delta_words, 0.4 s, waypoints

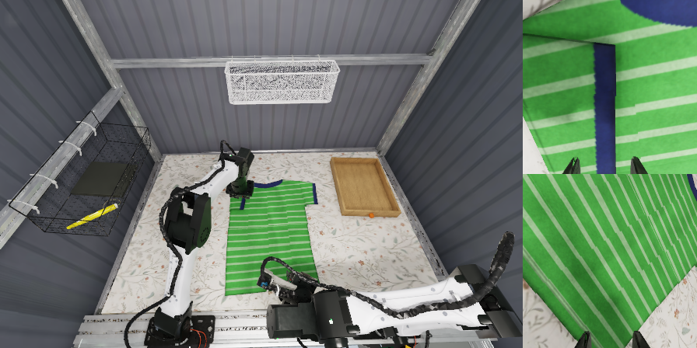R 72 663 162, -22 72 66, 43 -54 72, 27. L -83 747 498, 4 99 14, 99 -2 -14, 34. Camera 794, -1 77 64, 100 1 0

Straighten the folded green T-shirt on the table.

R right 60 up 10 away 31 tipnear 6 cw 11 tipleft 4 open 6 L right 1 down 23 near 10 tipnear 3 tipleft 1 close 1
